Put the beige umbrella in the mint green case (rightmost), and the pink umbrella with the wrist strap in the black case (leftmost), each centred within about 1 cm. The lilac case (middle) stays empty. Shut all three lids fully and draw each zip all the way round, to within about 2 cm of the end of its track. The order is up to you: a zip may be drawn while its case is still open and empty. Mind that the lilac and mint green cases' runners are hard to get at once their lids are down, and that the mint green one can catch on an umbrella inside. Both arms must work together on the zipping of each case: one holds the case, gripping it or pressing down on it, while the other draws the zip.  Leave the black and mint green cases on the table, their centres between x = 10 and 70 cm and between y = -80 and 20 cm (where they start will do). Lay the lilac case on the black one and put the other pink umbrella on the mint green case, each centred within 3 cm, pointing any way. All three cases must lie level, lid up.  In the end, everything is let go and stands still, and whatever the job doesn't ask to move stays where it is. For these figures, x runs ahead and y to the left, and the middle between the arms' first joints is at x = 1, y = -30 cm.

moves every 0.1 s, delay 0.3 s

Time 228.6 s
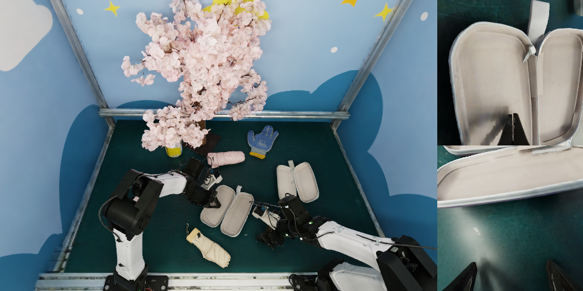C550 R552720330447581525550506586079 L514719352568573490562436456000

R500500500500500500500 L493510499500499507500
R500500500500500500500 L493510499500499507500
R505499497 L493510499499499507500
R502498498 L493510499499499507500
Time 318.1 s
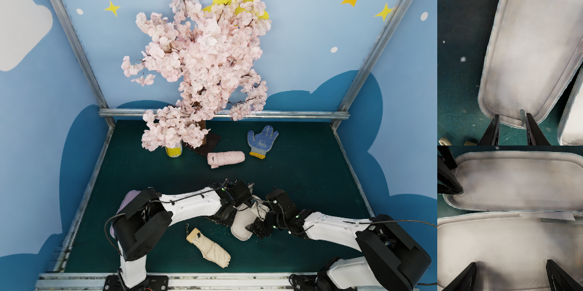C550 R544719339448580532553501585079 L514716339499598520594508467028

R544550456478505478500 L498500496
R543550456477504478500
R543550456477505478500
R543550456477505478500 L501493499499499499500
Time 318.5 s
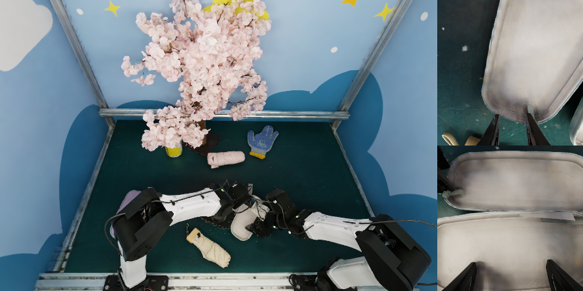C550 R544719339448580532553501585079 L512717337495598517594510467028

R543550456478504478500 L501487500498497498500
R543550456478505478500 L503486498495491495500
R543550456477504478500 L508486498494486491500
R543550456477505478500 L512488500494481487500
R543550456477505478500 L513489501493479485500
R543550455477504478500 L514490502493478485500
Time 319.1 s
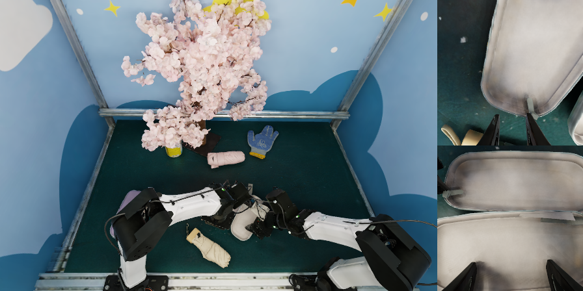C550 R544719339448580532553501585079 L511717335495599512595509469028

R543550456477505478500 L516492502494478485500
R543550456477505478500 L514495504497484488500
R543550455477504478500 L511498507500490491500
R543550456477505478500 L508501508502494493500
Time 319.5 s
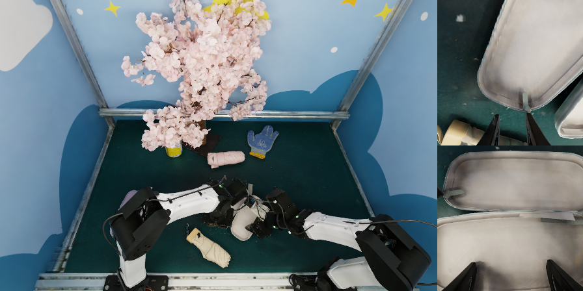C550 R544719339448580532553501585079 L513716333502600503599498487028

R543550456477504478500 L506501508502496495500
R543550456477504478500 L505500509503497495500
R543550455477504478500 L505500510503498496500
R543550455477504478500 L504500510503498496500
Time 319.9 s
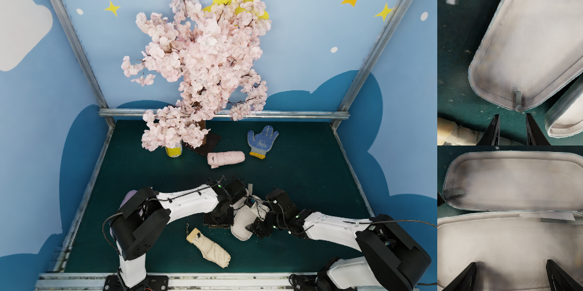C550 R544719339448580532553501585079 L515717332508600499600492497028

R543550455477504478500 L504499510503498497500
R543550456477504478500 L503499509503498497500
R543549456478504478500 L503498509503498497500
R543550455477504478500 L503499509503498497500
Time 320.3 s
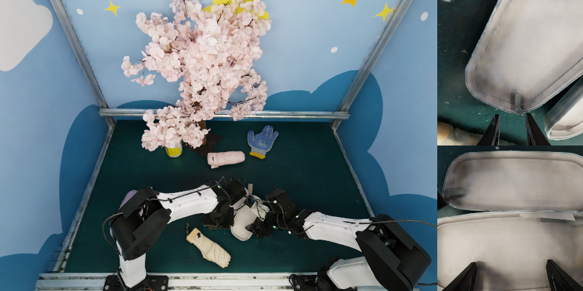C550 R544719339448580532553501585079 L515718332509600499600491497028

R543550455477504478500 L503498509503498497500
R543550455477504478500 L502498508503499498500
R543550455477504478500 L502498506
R543550455477504478500 L501498503
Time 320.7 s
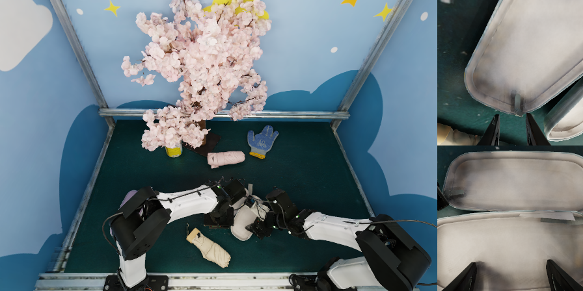C550 R544719339448580532553501585079 L516718333510599500599490498028

R543550456478504478500 L500498502
R543550456477504478500 L499499501
R543550455477504478500 L499498501
R543550455477504478500
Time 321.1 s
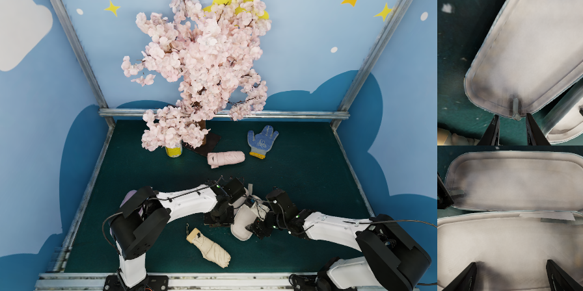C550 R544719339448580532553501585079 L516718334511599501599489499028

R543550455477504478500
R543550455477504478500
R543550455477504478500
R543550455477504478500
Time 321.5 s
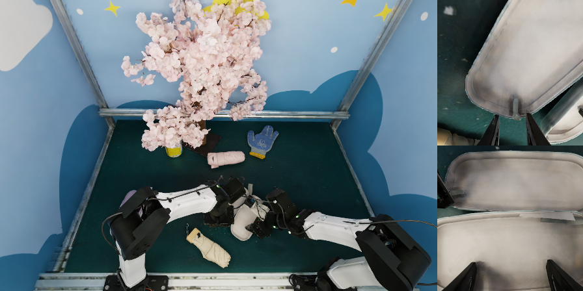C550 R544719339448580532553501585079 L516717334511599502599489499028

R543550455477504478500 L498500501501503502500
R543550455477504478500 L496501501503507503500
R543550456477504478500 L494501502505510505500
R543550455477504478500 L492501502506512506500
R543550455477504478500 L492501501506514507500
R543550456477504478500 L492501501507515508500
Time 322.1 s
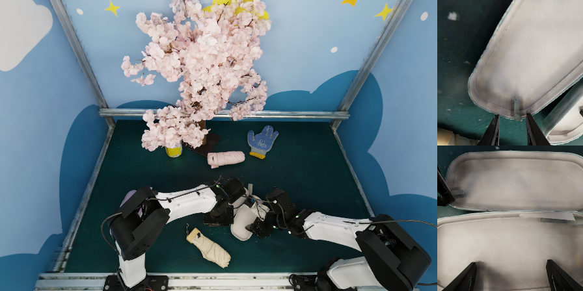C550 R544719339448580532553501585079 L515717335510599504599490496028

R543550455477504478500 L493501501507515510500
R543550455477504478500 L493501500507515510500
R543550455477504478500 L493501500506515511500
R543550455477504478500 L492500501506514511500
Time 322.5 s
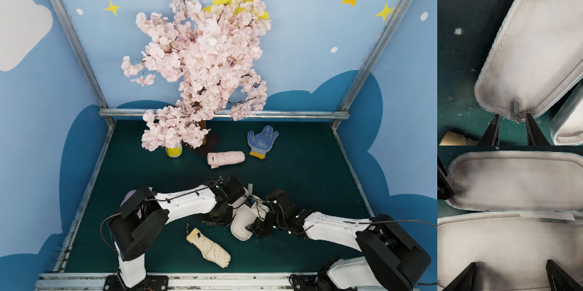C550 R544719339448580532553501585079 L514717336507599508599495485028

R543550455477504478500 L492500501506514512500
R543550455477504478500 L492500501506514513500
R543550455477504478500 L492500502505518512500
R543550455477504478500 L491500503504521512500
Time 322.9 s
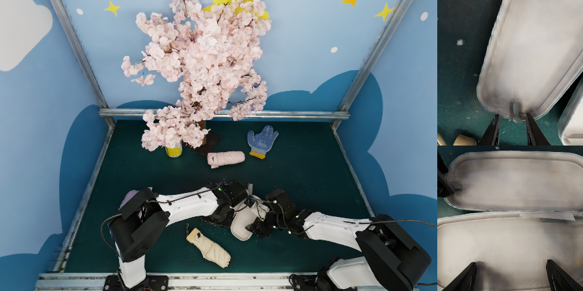C550 R544719339448580532553501585079 L513717337501599515596503473028

R543550455477504478500 L491501503502524510500
R543550455477504478500 L491501503502525509500
R543550455477504478500 L491501503501525508500
R543550455477504478500 L490501505501525507500
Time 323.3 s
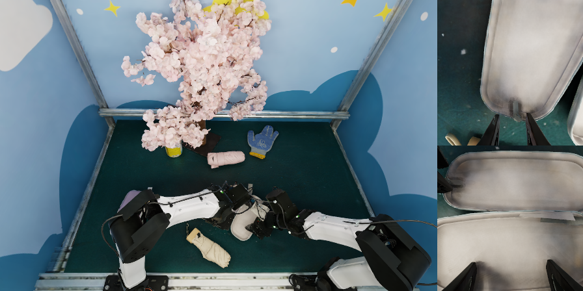C550 R544719339448580532553501585079 L512716337497598520590512459028

R543550455477504478500 L492501505501518505500
R543550455477504478500 L494501504501512503500
R543550455477504478500 L496501502501507502500
R543550456478504478500 L497502501500504502500
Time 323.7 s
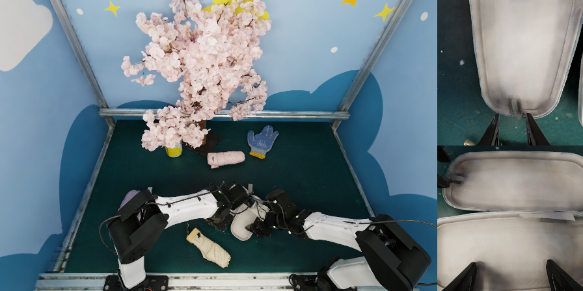C550 R544719339448580532553501585079 L510716338496597522578517440028

R543550455477504478500 L497502501
R543550455477504478500 L498502501
R543550455477504478500 L498502501
R543550455477504478500 L498502500
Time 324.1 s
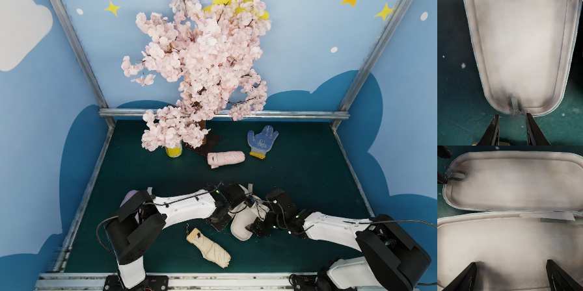C550 R544719339448580532553501585079 L509716338496597522573518434028

R543550455477504478500 L499502500
R543550455477504478500
R543550455477504478500
R543550455477504478500
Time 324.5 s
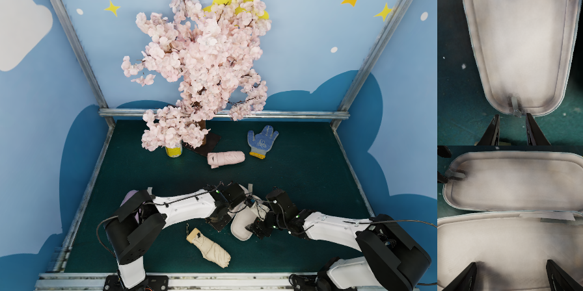C550 R544719339448580532553501585079 L509716338496597522572518434028

R543550455477504478500
R543550455477504478500
R543550455477504478500
R543550455477504478500
R543550455477504478500
R543550455477504478500 L498502503500507501500
R543550455477504478500 L497502506500514502500
R543550455477504478500 L495501508500519502500
R543550455477504478500 L496500508500521501500
R543550455477504478500 L497499508501522499500
R543550455477504478500 L497499509502522497500
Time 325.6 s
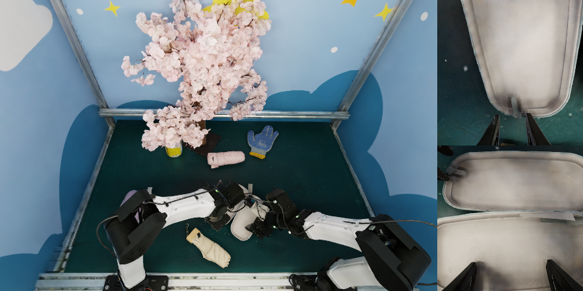C550 R544719339448580532553501585079 L508717340495597523568520429028

R543550455477504478500 L497498507502516497500
R543550455477504478500 L499498508502516497500
R543550455477504478500 L500498508502517496500
R543550455477504478500 L500498508502514496500
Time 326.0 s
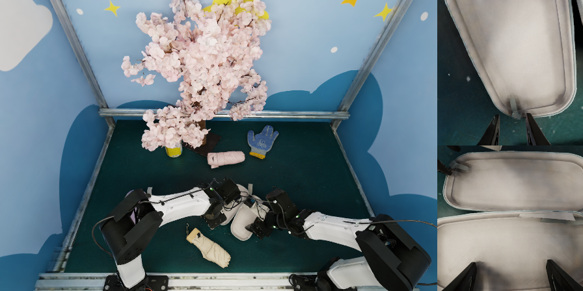C550 R544719339448580532553501585079 L507717342500597523553520418028

R543550455477504478500 L501498509503514496500
R543550455477504478500 L503498510504515496500
R543550455477504478500 L503498509504512496500
R543550455477504478500 L503498508503508496500
